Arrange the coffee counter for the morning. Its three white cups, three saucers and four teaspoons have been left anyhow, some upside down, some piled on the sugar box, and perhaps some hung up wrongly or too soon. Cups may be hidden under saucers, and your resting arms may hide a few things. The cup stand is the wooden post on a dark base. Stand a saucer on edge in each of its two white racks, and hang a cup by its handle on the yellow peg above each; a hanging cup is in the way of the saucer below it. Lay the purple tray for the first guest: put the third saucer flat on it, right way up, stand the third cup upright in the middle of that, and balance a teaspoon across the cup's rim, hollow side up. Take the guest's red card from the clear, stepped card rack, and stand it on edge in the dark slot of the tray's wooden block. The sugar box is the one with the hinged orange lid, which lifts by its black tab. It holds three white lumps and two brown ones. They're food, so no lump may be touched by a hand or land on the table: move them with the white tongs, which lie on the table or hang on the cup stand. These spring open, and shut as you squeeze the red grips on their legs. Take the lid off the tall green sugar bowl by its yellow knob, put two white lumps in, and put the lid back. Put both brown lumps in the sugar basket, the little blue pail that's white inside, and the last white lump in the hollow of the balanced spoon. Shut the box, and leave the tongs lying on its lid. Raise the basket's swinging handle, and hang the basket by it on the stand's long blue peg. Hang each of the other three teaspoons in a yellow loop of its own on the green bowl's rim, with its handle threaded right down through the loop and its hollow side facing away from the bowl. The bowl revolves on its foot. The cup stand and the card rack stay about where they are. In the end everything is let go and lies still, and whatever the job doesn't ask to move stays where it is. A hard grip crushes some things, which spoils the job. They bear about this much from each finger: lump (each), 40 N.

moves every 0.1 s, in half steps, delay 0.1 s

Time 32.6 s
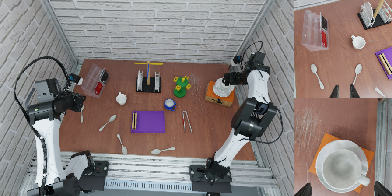C557 R619687402499587549600498506083 L427663358525570567594501465016

hold
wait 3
R499512509500498500500
R497526516500496500500
R499526515
R497526518
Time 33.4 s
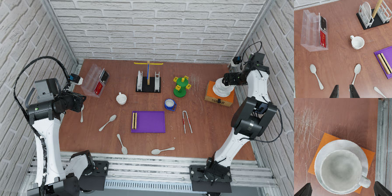C557 R619689403499588548600498506083 L428663357525570567593500464016

R495524518
R493522517
R492528513
R491528511
R492528509
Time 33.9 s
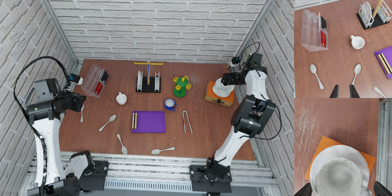C557 R620691406499587550600498507083 L428663357525570567593500464016

R492532509
R492536507
R491534505
R490528501
R491520499
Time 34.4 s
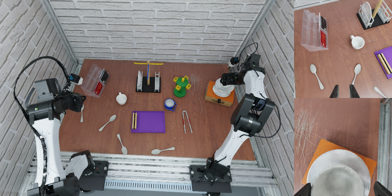C557 R620694408499587550600497507083 L428663357525570567593500464016

R491518497
R491518497
R492516496
R496506499
hold
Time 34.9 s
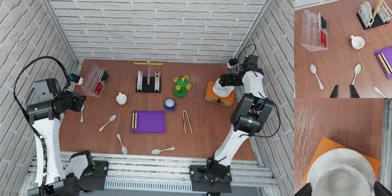C557 R619696408498587549600498507083 L428663357525570567593500464016

hold
R500500500500500500495
R499500498500500500495
R499500498500500500491
R499500498500500500491
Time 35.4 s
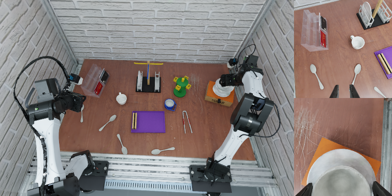C557 R619696408498587549600498507078 L428663357525570567593500464016

R500498500500500500491
R500498500500500500491
R499498498500500500491
R499500498501500502491
R499500496499500503491
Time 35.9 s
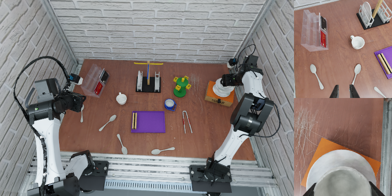C557 R619696408498587549600498507065 L428663357525570567593500464016

R499500496499500503495
R499500498501500502495
R499500498501500502495
R499500498501500502506
hold
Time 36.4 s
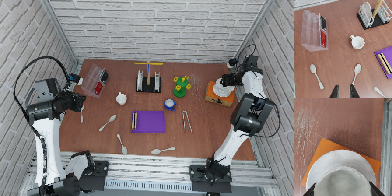C557 R619696408498587549600498507064 L428663357525570567593500464016

hold
hold
hold
R497500497
R497500497
R499500496
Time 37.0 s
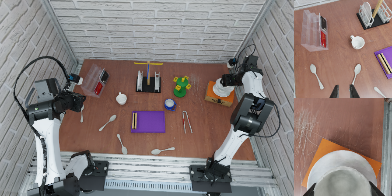C557 R619696408498587550600498507064 L428663357525570567593500464016

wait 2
R497500497
hold
R499488496 L526510502515514508540
R501476496 L554520504528526514540
R498456492496500501500 L590530513555548528540
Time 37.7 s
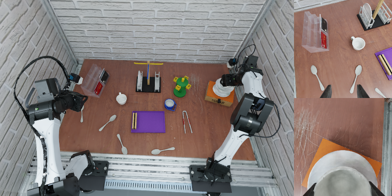C557 R618697408498587550600498508064 L429663358526569568592502462044

R496434489494500500500 L612522521578560540529
R498410501500500500500 L622502532601568545519
R502398514508502499500 L626480539616570547505
R476424510508506512500 L627484537615568545500
R446454503505510528500 L629486523615568543500
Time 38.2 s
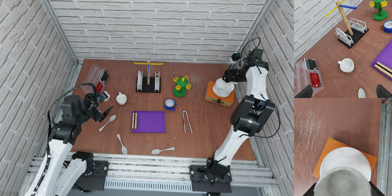C557 R617685406496587548600501507064 L453673358549543576562544435083

R413478492503512543500 L630490511612566540500
R386474492506512551500 L632498504609566538500
R360468478504514559500 L629510496602568536500
R348458473506516565500 L627516491600570535500
R346458459503518568500 L619524485590568532500
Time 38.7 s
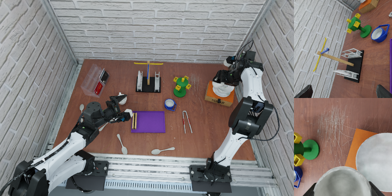C557 R599687400476587543596529496064 L478683362574523564516586451083

R348464452499518570500 L617536479580568533500
R356470445493516570500 L594526480562556524500
R363474441488514567500 L577512490547544514500
R378474449486512561500 L549484495535528504500
R390474458487510557500 L529480491523518499500
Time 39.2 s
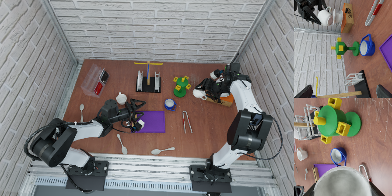C557 R570690383447577536575562478064 L496695363588523542484597480083

R394472477482510556500 L514484485514512498500
R394472490477508558500 L510490484508508498500
R374474501462506565500 L510494486504508499500
R356478504450504573500 L508496487501506497500
R342488498431500573500 L506498487
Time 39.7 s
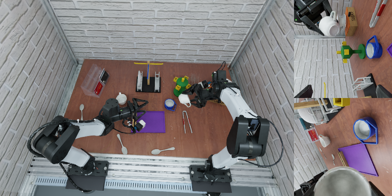C557 R548691374426562524549575457064 L498693363590520540483598488083

R337498489418494573500 L504498492
R347500476415488561500 L501502496
R358500464417484554500 L499504496
R390500466437484539500 L499504498
R417502470454484527500 L497506499
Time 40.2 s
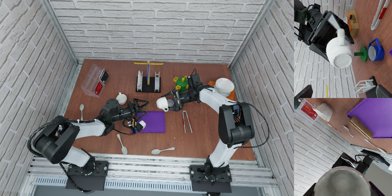C557 R519695366408539494528554421065 L499692362591519538484598489083

R453494490476490518500 L497506499
R475488502492494513500 L497506499
R488486508502496512500 L497506499
R490488507504496511500 L497506499
R490488507505496509500 L497504499
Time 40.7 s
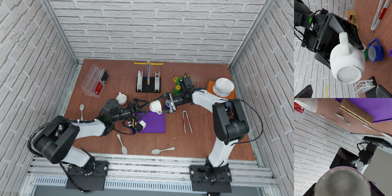C557 R512696362406531485527542413065 L499692362591519538484598489083

R492490507505496509500 L497504499
R492492507506496506500
R494494506506496504500
R496494506505496503500
R496492506505498503500
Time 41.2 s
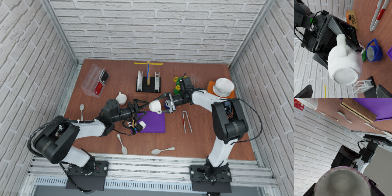C557 R511696363405528484527543414065 L499692362590519538484598488083

R497490503
R498494501
R500496500
R501496502
R501496502
R501496502
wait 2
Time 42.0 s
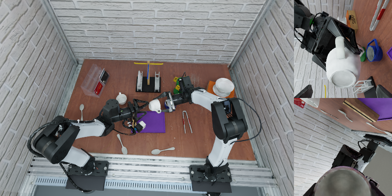C557 R510695363405527484527545415065 L499692362590519538484598488083

hold
L520502510501502502500
L537502517499504503500
L538502519
L540500525
L535500522500500500500
L535502522
L532498521
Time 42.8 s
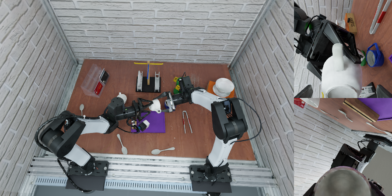C557 R510695363405527484527545415065 L505694363591521535482598487083

L528494521
L528490521
L523490520
L523490520
L523492520
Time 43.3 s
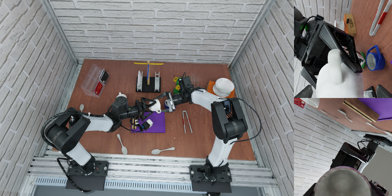C557 R510695363405527484527545415065 L509695365591522534482597486083

L524492517
L520492517
L515490514
L511490515
L511490513
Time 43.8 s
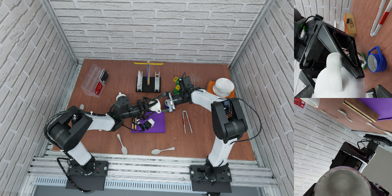C557 R510695363405527484527545415065 L510695365591522535482597486083

L511490513
L511490513
L509492510
L506494506
L503498503502500499495
L501500502500500500495
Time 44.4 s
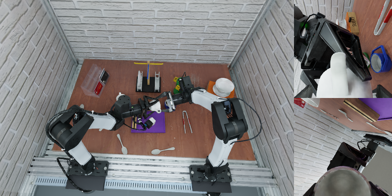C557 R510695363405527484527545415065 L512694367591520536483598488082

L500500500500500500491
L500500500500500500491
L498500501500500500491
L500500500500500500491
L500500500500500500491
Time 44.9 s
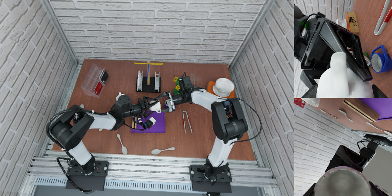C557 R510695363405527484527545415065 L512694367591520536483598488067

L500500500500500500491
L500500500500500500491
L500500500500500500495
L500500500500500500495
L500500500500500500495
